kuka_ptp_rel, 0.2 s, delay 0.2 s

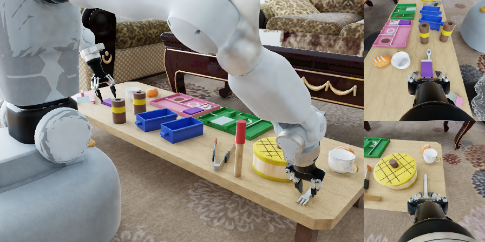R joints -50 10 -15 76 77 -17 -12, 404 -600 203, 49 3 -87, 5 -100 -1, 32. L joints 157 45 -66 -32 -68 -36 65, 526 410 215, 0 -50 -87, -100 0 0, 75. Camera -434 -880 733, 70 61 -37, 66 -75 1

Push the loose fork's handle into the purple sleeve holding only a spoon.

R: PTP_REL {A1 0.01, A2 0.15, A3 0.06, A4 0.20, A5 0.18, A6 0.01, A7 0.99}
R: GRIP(0.0)
L: PTP_REL {A1 0.58, A2 -0.52, A3 -2.90, A4 -0.29, A5 2.68, A6 0.88, A7 -0.10}
L: GRIP(35.8)
